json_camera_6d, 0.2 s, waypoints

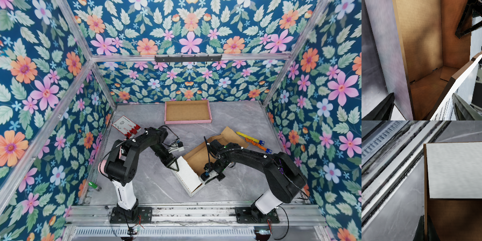R 133 319 826, -50 79 34, -61 -61 51, 4. L -32 251 864, 60 75 27, 32 8 -94, 76. Camera 910, -2 -61 -79
{"right": {"position": [0.133, 0.319, 0.826], "rotation": [-0.610, -0.044, -0.791, -0.612, -0.608, 0.506], "gripper": 0.004}, "left": {"position": [-0.032, 0.251, 0.864], "rotation": [0.731, -0.653, 0.198, 0.324, 0.077, -0.943], "gripper": 0.076}}

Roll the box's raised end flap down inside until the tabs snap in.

{"right": {"position": [0.132, 0.319, 0.836], "rotation": [-0.613, -0.009, -0.790, -0.617, -0.620, 0.485], "gripper": 0.000}, "left": {"position": [-0.020, 0.245, 0.865], "rotation": [0.708, -0.688, 0.161, 0.349, 0.142, -0.926], "gripper": 0.071}}
